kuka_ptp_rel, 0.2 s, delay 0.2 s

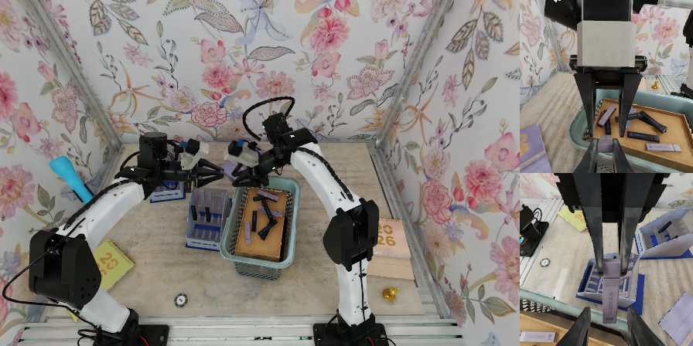R joints 25 117 120 -66 -52 -57, 363 11 261, -8 83 -55, 100 9 -1, 34. L joints -13 95 78 -15 68 29, 360 55 290, 9 -98 -20, -100 -9 2, 13. Camera -123 -61 884, 63 0 -78, 0 -100 -1

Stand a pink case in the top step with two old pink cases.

R: PTP_REL {A1 0.65, A2 -1.15, A3 -0.32, A4 -2.93, A5 3.02, A6 9.64}
R: GRIP(27.9)
L: PTP_REL {A1 1.18, A2 0.18, A3 2.04, A4 -5.37, A5 -0.22, A6 2.05}
L: GRIP(6.6)
